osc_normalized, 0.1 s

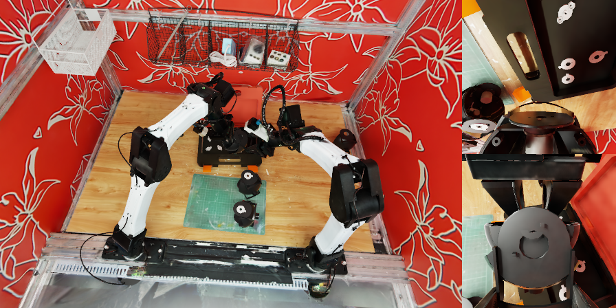R 369 -68 161, 23 77 -60, 97 -21 10, 59. L 385 10 147, 0 -37 -93, 98 -20 8, 21. Camera -153 -9 897, 54 1 -84, 6 -100 2

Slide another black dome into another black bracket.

[0.000, 0.000, 0.000, 0.000, 0.000, 0.000, 0.02, -0.003, -0.007, -0.006, 0.004, 0.002, -0.002, 0.76]
